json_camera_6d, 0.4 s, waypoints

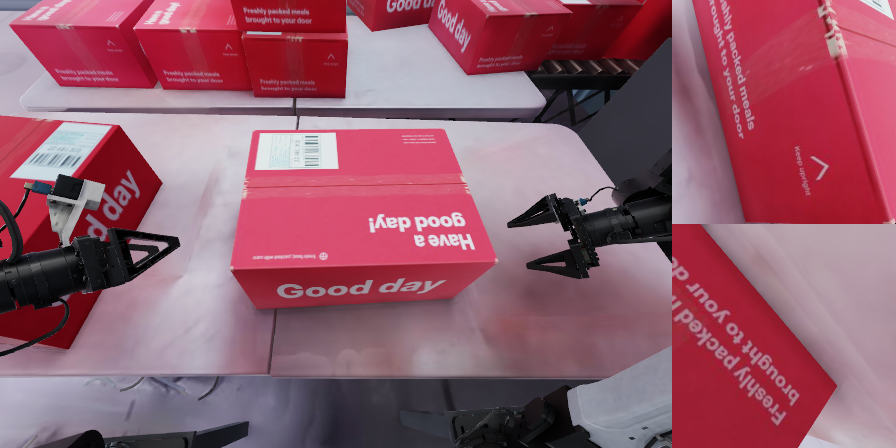R 354 39 513, -72 29 63, 52 83 21, 93. L -261 36 404, 63 -20 75, 73 -18 -66, 94. Camera 555, 3 -54 -84
{"right": {"position": [0.354, 0.039, 0.513], "rotation": [0.457, -0.479, 0.750, 0.518, 0.828, 0.213], "gripper": 0.093}, "left": {"position": [-0.261, 0.036, 0.404], "rotation": [-0.268, -0.963, -0.031, 0.729, -0.181, -0.660], "gripper": 0.094}}

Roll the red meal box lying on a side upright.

{"done": true}
